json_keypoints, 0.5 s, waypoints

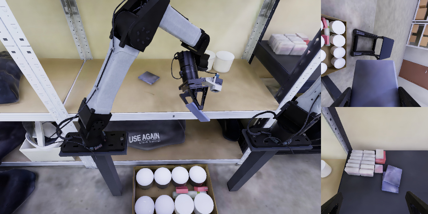R 274 -580 792, 84 0 -55, 1 -100 1, 95. L 85 -29 557, -77 -15 -63, -61 -13 78, 70. Camera -316 121 974, 70 -5 -72, -4 -100 2
{"right": {"points": [173.8, -580.6, 857.1, 274.0, -523.1, 791.3, 274.6, -637.7, 791.9]}, "left": {"points": [177.0, -10.7, 631.6, 57.7, -34.5, 591.6, 112.5, -22.5, 521.6]}}

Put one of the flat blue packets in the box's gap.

{"right": {"points": [173.8, -580.5, 857.2, 274.0, -522.9, 791.4, 274.7, -637.5, 792.1]}, "left": {"points": [55.9, -2.8, 566.5, -39.8, -41.4, 492.1, 11.9, 8.0, 447.6]}}
